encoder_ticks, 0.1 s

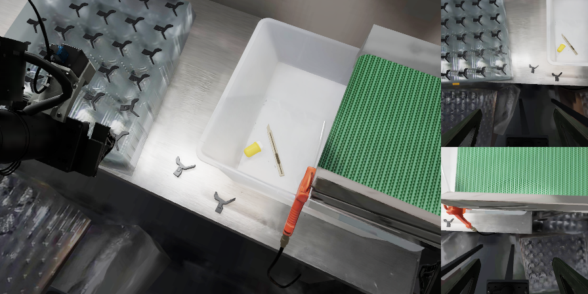R joints -13 77 98 -84 -6 -11, 273 -273 308, 46 1 -89, 0 -100 -1, 92. L joints 12 78 99 -83 5 11, 280 276 311, 48 1 -88, 0 -100 0, 92. Camera 151 0 781, 36 15 -92, 38 -93 0
1900,2925,3166,1087,1975,1918,92,2188,2932,3172,1102,2109,2173,92

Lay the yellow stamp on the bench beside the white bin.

1900,2925,3166,1087,1975,1918,92,2171,2939,3167,1111,2102,2168,87
